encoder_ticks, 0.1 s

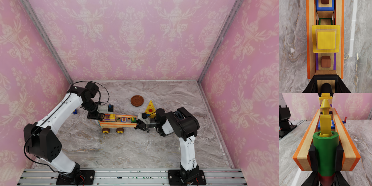R joints 22 120 38 63 -66 -17, 293 -21 62, 1 99 -14, 100 -2 -1, 26. L joints -15 95 87 -77 14 73, 292 183 161, 1 -26 -97, -100 -1 0, 31. Camera -114 -57 872, 64 1 -77, 0 -100 -1
2303,3410,2478,2768,1300,1858,26,1874,3131,3034,1174,2212,2884,31

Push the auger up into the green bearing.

2304,3411,2478,2772,1298,1855,16,1874,3131,3034,1174,2212,2884,25
